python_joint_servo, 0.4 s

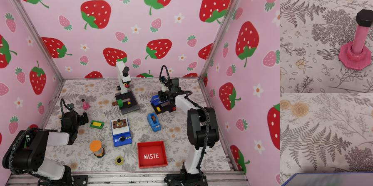R joints 7 105 72 -11 -11 -11, 489 -216 122, 68 27 -68, 37 -93 0, 34. L joints -3 89 22 37 -16 -6, 371 334 63, 85 24 -47, 25 -97 -4, 95. Camera -141 -67 884, 64 -1 -77, -2 -100 -1
right.servo_j([0.124, 1.830, 1.257, -0.200, -0.193, -0.189])
right.gripper.move(0.034)
left.servo_j([-0.050, 1.551, 0.383, 0.652, -0.286, -0.103])
left.gripper.move(0.095)

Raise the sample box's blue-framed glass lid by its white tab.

right.servo_j([0.155, 2.024, 1.602, -0.484, -0.138, -0.174])
right.gripper.move(0.032)
